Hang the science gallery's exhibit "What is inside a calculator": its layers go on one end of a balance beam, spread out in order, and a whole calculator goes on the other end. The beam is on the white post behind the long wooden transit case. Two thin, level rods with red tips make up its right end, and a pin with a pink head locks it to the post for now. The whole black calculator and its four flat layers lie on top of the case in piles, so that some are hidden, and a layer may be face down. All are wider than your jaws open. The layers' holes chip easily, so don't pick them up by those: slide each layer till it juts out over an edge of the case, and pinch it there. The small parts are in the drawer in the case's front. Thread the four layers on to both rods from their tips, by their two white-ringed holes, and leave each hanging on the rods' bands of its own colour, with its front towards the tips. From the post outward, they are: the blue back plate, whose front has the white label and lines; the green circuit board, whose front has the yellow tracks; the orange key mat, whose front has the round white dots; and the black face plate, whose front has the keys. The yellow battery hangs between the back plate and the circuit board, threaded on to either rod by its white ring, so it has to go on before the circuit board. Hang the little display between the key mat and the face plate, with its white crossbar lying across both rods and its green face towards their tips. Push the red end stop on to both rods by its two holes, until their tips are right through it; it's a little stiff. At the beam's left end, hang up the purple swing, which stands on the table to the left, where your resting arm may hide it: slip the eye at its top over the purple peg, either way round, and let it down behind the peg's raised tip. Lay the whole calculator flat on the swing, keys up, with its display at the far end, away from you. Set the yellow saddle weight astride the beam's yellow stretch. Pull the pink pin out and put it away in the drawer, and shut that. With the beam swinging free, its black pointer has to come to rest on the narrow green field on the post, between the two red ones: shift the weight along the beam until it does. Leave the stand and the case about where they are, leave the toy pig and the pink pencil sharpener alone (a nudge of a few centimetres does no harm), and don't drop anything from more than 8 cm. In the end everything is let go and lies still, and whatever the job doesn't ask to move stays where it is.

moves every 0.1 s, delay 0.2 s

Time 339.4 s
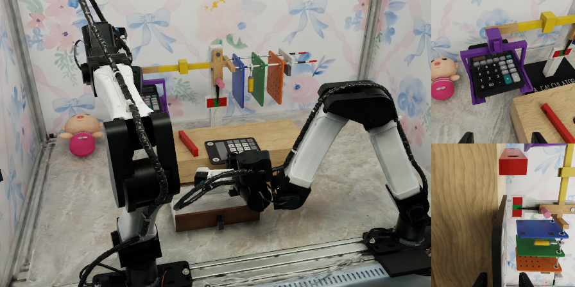C529 R508644485471503596501400503026 L448595491503546589600501496043

R497502499501497499500
R497502498501497499500
R497502498
R497501498
R498501498
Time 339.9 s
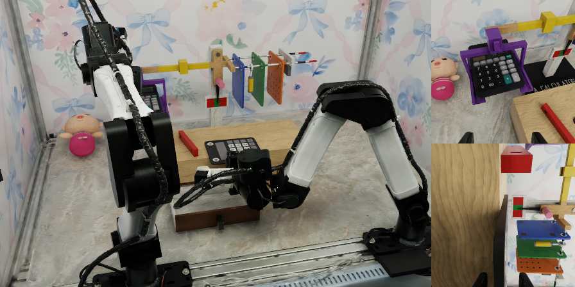C529 R508644486471503596500400503026 L448595491503546589600501496043

R499501498
R500502499
R501503499
R501503499
R501502499
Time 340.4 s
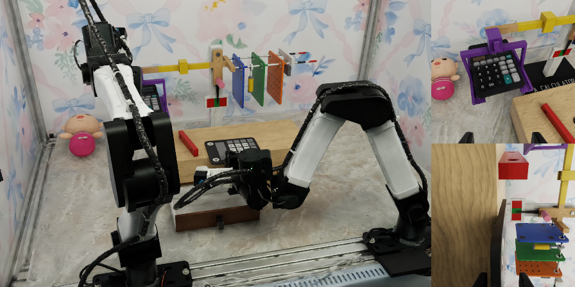C529 R507644486469502595501400502026 L448595491503546589600501496043

hold
hold
hold
R501500500500501499485
R501499500500501499485
R501496501500501499482
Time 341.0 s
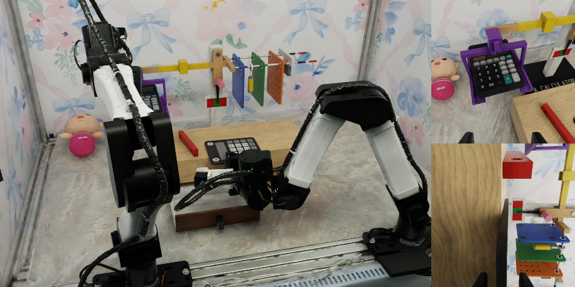C529 R508644486469502595500400502022 L448595491503546589600501496043

R501493501500501500490
R501495501
R501496500
R501487498499500498500
R502477495499500497496
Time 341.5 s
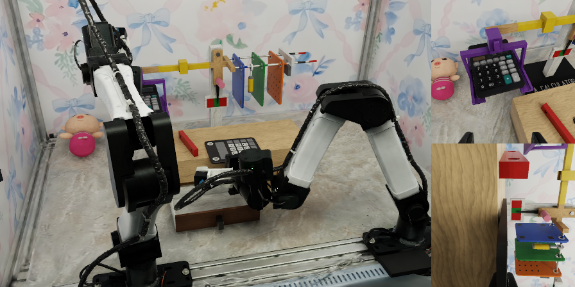C529 R508643486469502595500400502005 L448595491503546589600501496043

R506466498498500502496
R510458501498499509496
R523453507497499520496
R536455514496498527496
R544459519495498530496
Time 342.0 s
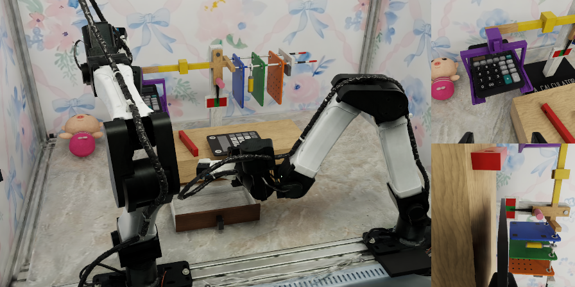C529 R510636486469503595500400504005 L448595491503546589600501496043

R547458522495499533496
R545457521494498534496
R543457519494497535496
R543460520494496534496
R542466520494495533496
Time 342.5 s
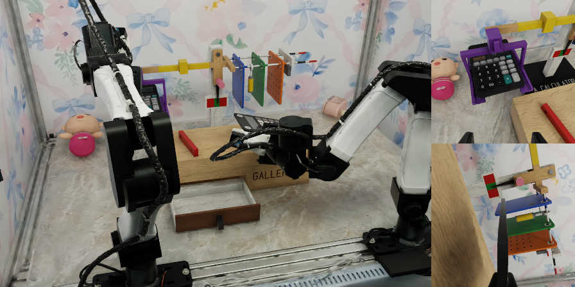C529 R529625494470501595528404510005 L448595491503546589600501496043

R541473521494494532496
R540476521494492532496
R541479523495492533496
R542480525496491534496
R542484527496491534496
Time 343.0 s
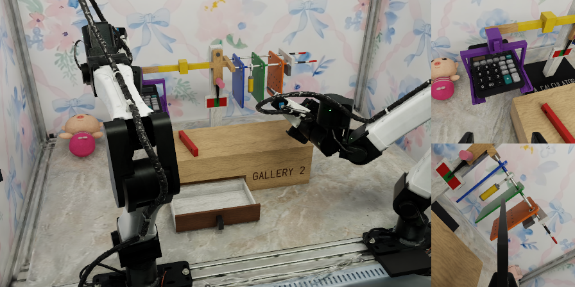C529 R550614505472496596562423515005 L448595491503546589600501496043

R541487528497490534496
R539487527498489533496
R538486527500488533496
R536481527502489533496
R535477528504490532496
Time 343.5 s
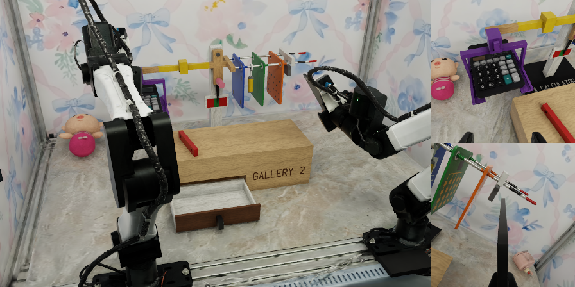C529 R575614520478494597585450517005 L448595491503546589600501496043

R529476533505492530496
R525472539507495528496
R507465549508496524496
R494459556509497521496
R482455558511497518496
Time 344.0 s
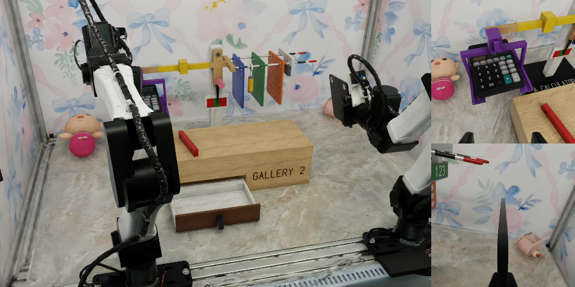C529 R593620537482499598597482517005 L448595491503546589600501496043

R478457558511498515496
R476463542510499511496
R478467528510500507496
R479470516509500505496
R478472514509500504496
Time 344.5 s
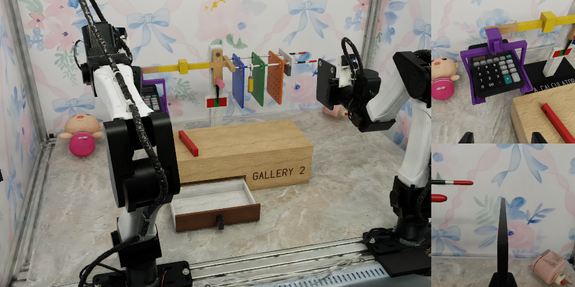C529 R586616559481495598598498519005 L448595491503546589600501496043

R484473509508500504496
R492474505508500503496
R499475502508501503496
R501475502508501503496
R501475502508501503496
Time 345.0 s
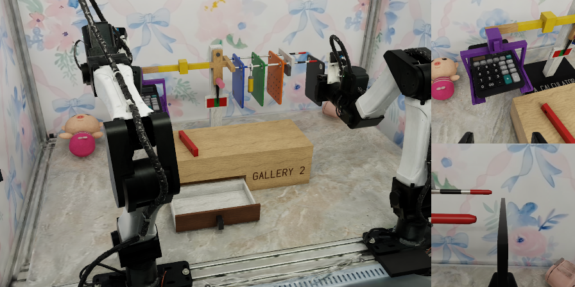C529 R579615563479494598598499521005 L448595491503546589600501496043

R501475502508501503496
R500477502507501503496
R500482501505501502496
R500490499503500502496
R500496499
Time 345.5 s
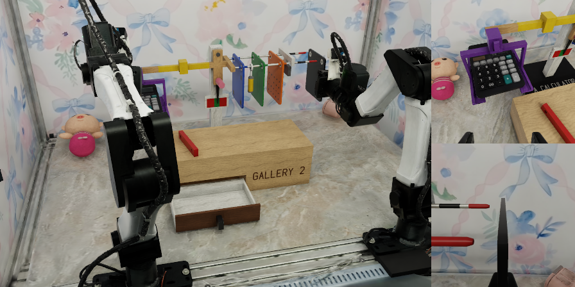C529 R580611564480489597598499520005 L448595491503546589600501496043

R499498498
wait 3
R497501499
R496503499
R494505500
R494507500
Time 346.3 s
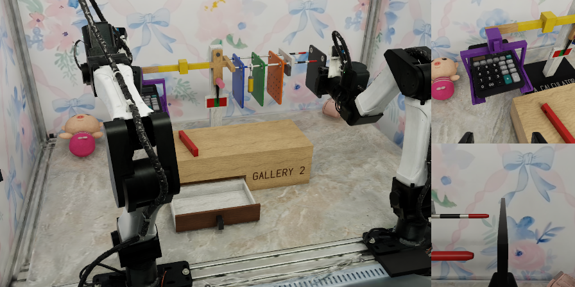C529 R580609564481487597598501520005 L448595491503546589600501496043

R496507501
R499508502
R501509502
R501509503
R501509502
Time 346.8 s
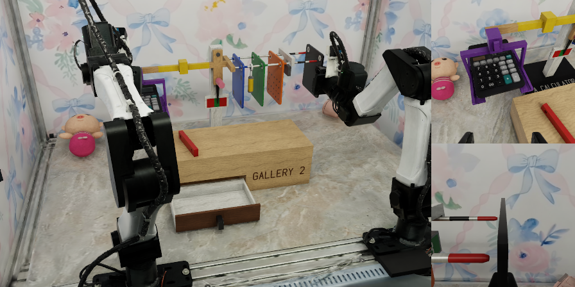C529 R577608563480485597598501521005 L448595491503546589600501496043

R501508502
R501505501
R501503500
R501502500
R500502500
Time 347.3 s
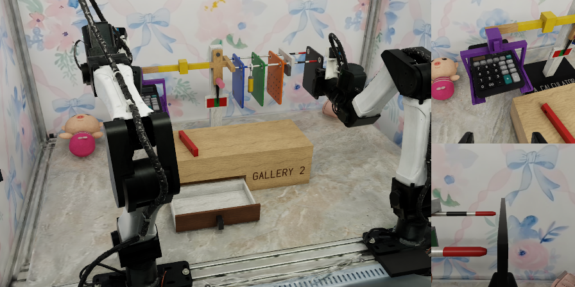C529 R578610564481486597598501520005 L448595491503546589600501496044

R501502500
R500502500
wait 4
R499501500
hold
hold
R497501499
R495500498499500499496
R493500498
R492501498
R492501498
R493500499
R494501499
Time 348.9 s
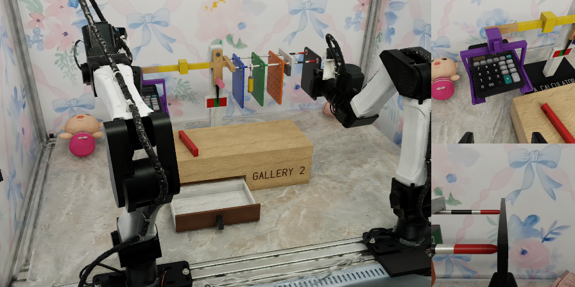C529 R576610563480487597598500520005 L448595491503546589600501496044

R495502499
R494502499
R492502499
R493501499
R495501500
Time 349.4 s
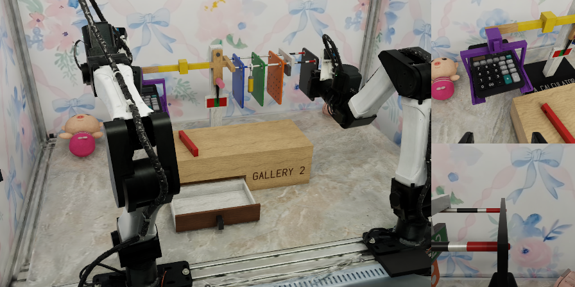C529 R574611562481487597598500519005 L448595491503546589600501496044

R496500500
R495500500
R495500500
R495500500
R496500500
R497499500
R497499500
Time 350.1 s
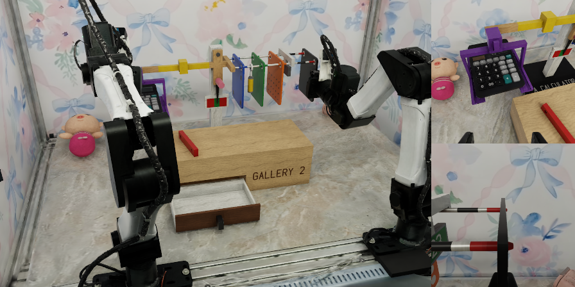C529 R574611562482488598598500518005 L448595491503546589600501496044

R497499500
R497499500
hold
hold
hold
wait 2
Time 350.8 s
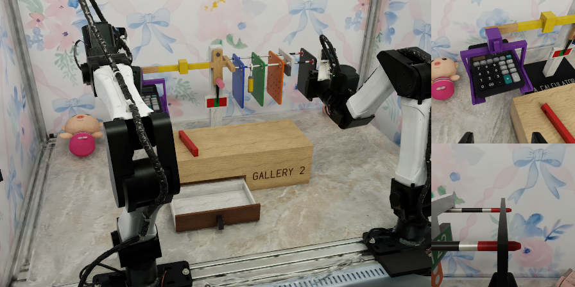C529 R573611562481487597598500519005 L448595491503546589600501496044

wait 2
R499501500
R496501499
R493501499500501500514
R491501498
R489501498
R491502498500501501490
R492503499500502501490
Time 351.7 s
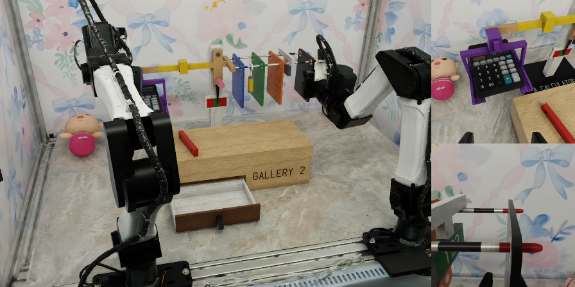C529 R569611561479487597598500522017 L448595491503546589600501496044

R496503499
R496502499
R496502499
R497502500
R496502500500501500500
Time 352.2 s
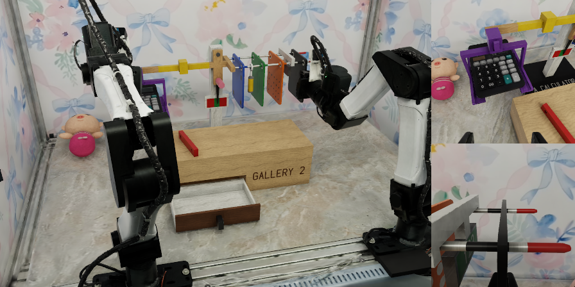C529 R565611560478487597598500522005 L448595491503546589600501496044

R496502499
R497502499
R498502500
R500502501
R501502501
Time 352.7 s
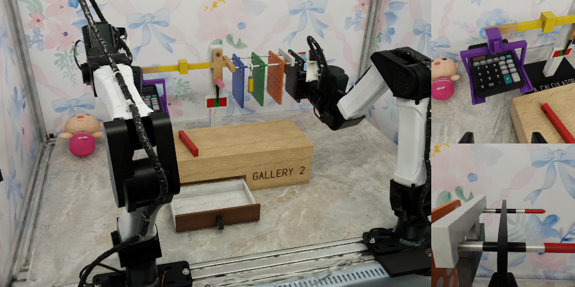C529 R563611560478487597597500522005 L448595491503546589600501496044

R502502501
R502502501
R502502501
R502501500
hold
hold
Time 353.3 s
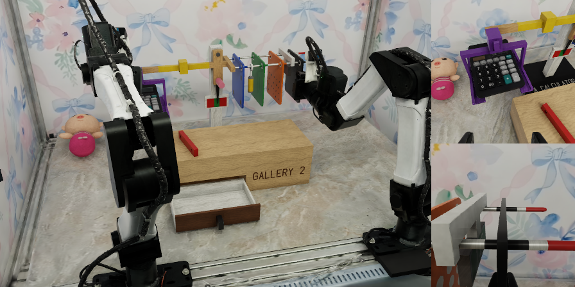C529 R563612560478487597598500522005 L448595491503546589600501496044

R501499500500500500513
R501499500500500500513
R501499500500500500508
hold
hold
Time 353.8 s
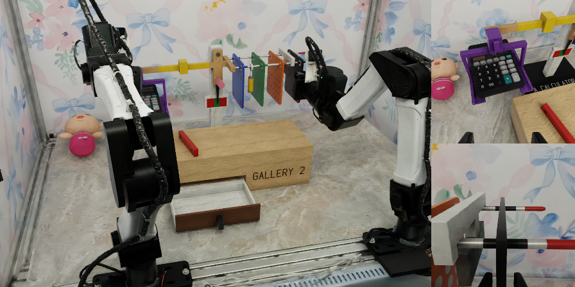C529 R563612560479488597598500521018 L448595491503546589600501496044

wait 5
R502500491
R505499483501500501500
R508501474
R509500469
R510501463501502501500
R512503459501503501500
R511503466501503501500
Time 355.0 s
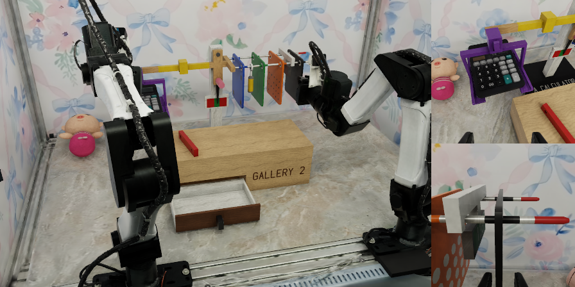C529 R565613553479489597598500521018 L448595491503546589600501496044

R502506468495503499500
R493510467489502496500
R488514467486502495500
R485516468484502494500
R483521470482502493500
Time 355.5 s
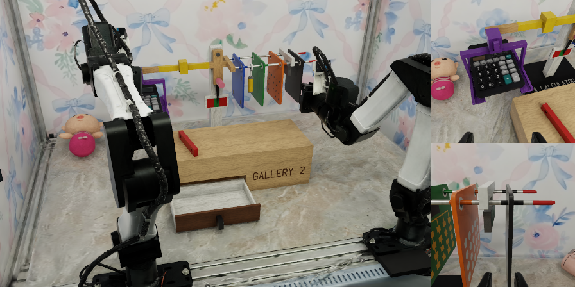C529 R564612539479491597598500521018 L448595491503546589600501496044

R480521468481502493500
R488514478486502495500
R487509480487503496500
R484509478487502496500
R477506472486501496500
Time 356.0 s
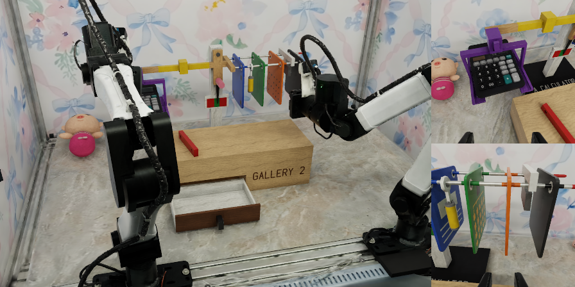C529 R554614527476507597597498524018 L448595491503546589600501496044

R484504478490501497500
R486506480490502497500
R483510479489502496500
R475509475488501496500
R481509481490501497500
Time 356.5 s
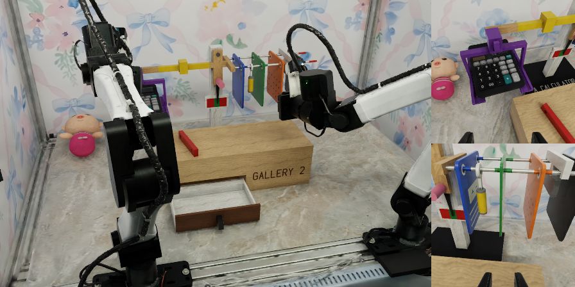C529 R545613518474519595596497527018 L448595491503546589600501496044

R482516484490502495500
R480521483489502494500
R472520480489501494500
R478515483491500496500
R481516484491501496500
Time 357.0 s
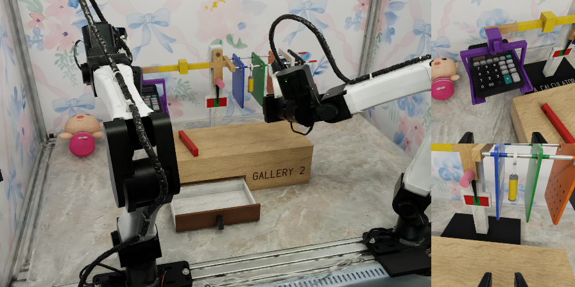C529 R533614510471530591595498531018 L448595491503546589600501496044

R479517484491502495500
R470518481490501495500
R478516483492501496500
R481517484492501495500
R480517484492501494500
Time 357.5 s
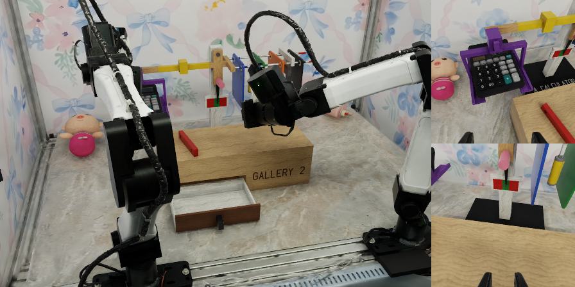C529 R521616503469539587594499534018 L448595491503546589600501496044

R470517480491500494500
R479516483493501494500
R481518484492501494500
R479518485492500495500
R469517483492499495500
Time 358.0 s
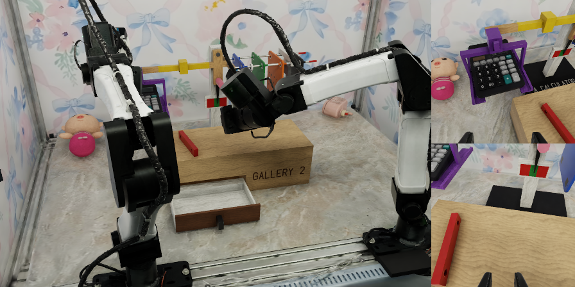C529 R508619496467547582593500537018 L448595491503546589600501496044

R477517485493499496500
R480520488494499496511
R484521493495500496511
R481519495496500497506
R484518495497500498500
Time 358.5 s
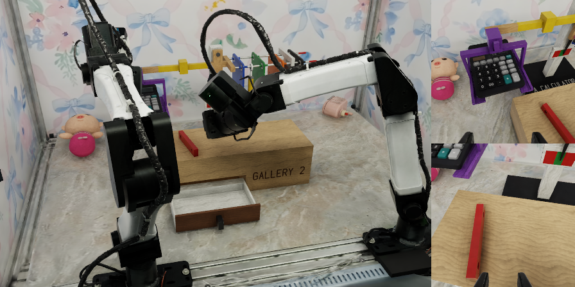C529 R497621492467554578592501539026 L448595491503546589600501496044

R489518495497500497514
R492517496498500497514
R492516498498500497507
R493517498498500497500
R493517498498500497500
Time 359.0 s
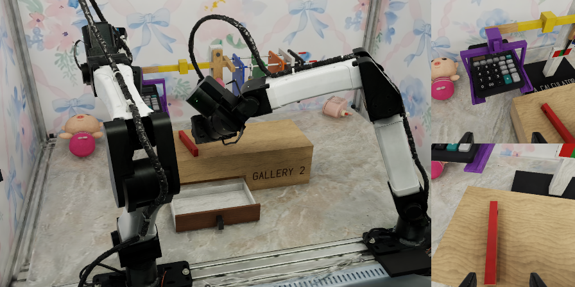C529 R491625491467556576592502539042 L448595491503546589600501496044

R493516498499500497500
R493515498499500497500
R495514498
R497511498
R498510497
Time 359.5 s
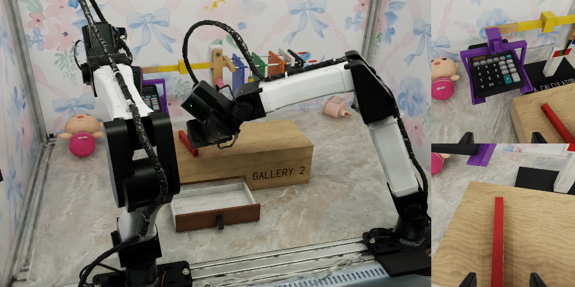C529 R488628491467557575592501540042 L448595491503546589600501496044

R499509497
R499509498
R499509498
R499508498
R500506498
R501502499
hold
